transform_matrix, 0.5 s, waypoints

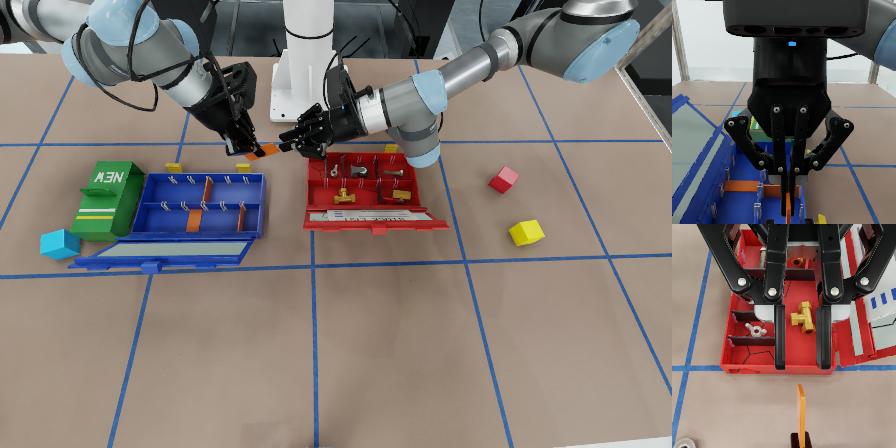R 379 -120 186, 1 42 -91, 100 0 1, 3. L 381 -53 217, -1 -91 -42, -100 1 0, 25. Camera 803 7 704, -41 7 -91, 5 100 5
right matrix: 0.000 1.000 0.007 0.379 0.907 -0.003 0.420 -0.120 0.420 0.006 -0.907 0.186; gripper: 0.003
left matrix: -0.008 -1.000 -0.007 0.381 -0.421 0.010 -0.907 -0.053 0.907 -0.004 -0.421 0.217; gripper: 0.025

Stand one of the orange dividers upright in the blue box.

right matrix: 0.000 1.000 0.006 0.379 0.908 -0.003 0.420 -0.120 0.420 0.006 -0.908 0.186; gripper: 0.000
left matrix: 0.601 -0.799 -0.009 0.381 -0.342 -0.248 -0.906 -0.051 0.722 0.548 -0.422 0.217; gripper: 0.024
